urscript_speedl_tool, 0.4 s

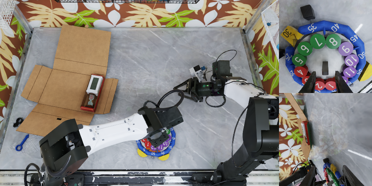R 169 777 358, -83 53 17, 52 85 -11, 47. L 67 806 183, 14 99 9, 57 0 -82, 29. Camera 854, 0 91 41, 100 0 0

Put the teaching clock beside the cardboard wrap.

speedl(in_tool([-0.001, 0.001, 0.000, 0.00, 0.00, 0.00]), a=5) # right
rq_move(125) # right
speedl(in_tool([-0.002, 0.000, 0.016, 0.00, 0.00, 0.00]), a=5) # left
rq_move(175) # left
